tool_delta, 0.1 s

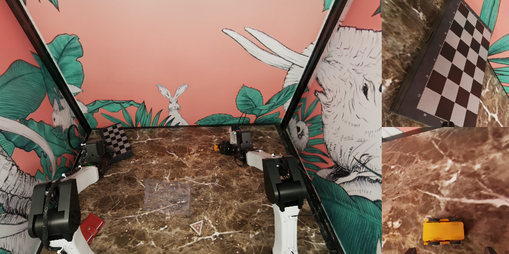R 159 839 648, -38 63 67, 91 40 14, 55. L -413 784 578, -22 59 78, 50 -62 61, 0. Camera 893, -1 73 69, 100 2 0

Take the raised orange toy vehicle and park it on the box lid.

R493502521501499499501 L500500500500500500500
